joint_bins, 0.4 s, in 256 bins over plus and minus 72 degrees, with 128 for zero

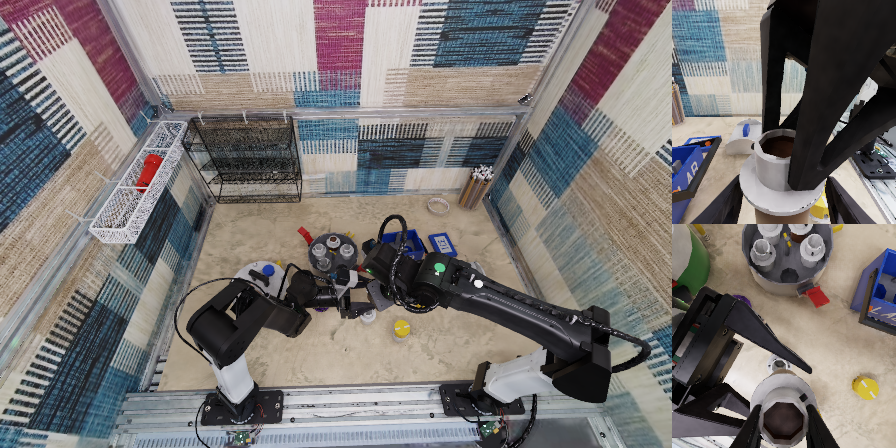R joints 59 82 80 -62 15 27, 216 -44 217, 43 23 -87, 47 -88 0, 30. L joints -39 101 30 76 52 -3, 220 -38 178, -1 -100 6, -100 1 -1, 60. Camera -113 60 882, 63 -1 -78, -3 -100 -1

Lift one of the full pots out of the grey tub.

128 128 128 128 128 128 41 128 128 128 129 128 128 151
